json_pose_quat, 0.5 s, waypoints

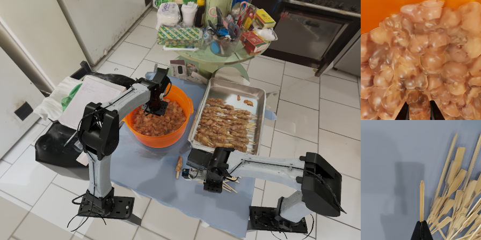R 106 -73 55, -2 -2 -100, 99 -12 -1, 2. L 415 182 81, 24 2 -97, -23 -97 -8, 24. Camera -105 41 853, 53 3 -85, 7 -100 1
{"right": {"position": [0.106, -0.073, 0.055], "rotation": [0.004, 0.748, 0.664, -0.014], "gripper": 0.002}, "left": {"position": [0.415, 0.182, 0.081], "rotation": [0.024, -0.985, 0.122, -0.121], "gripper": 0.024}}

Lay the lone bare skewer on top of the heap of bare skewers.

{"right": {"position": [0.136, -0.076, 0.070], "rotation": [0.003, 0.589, 0.808, 0.001], "gripper": 0.000}, "left": {"position": [0.409, 0.145, 0.091], "rotation": [0.000, -0.994, 0.021, -0.104], "gripper": 0.018}}
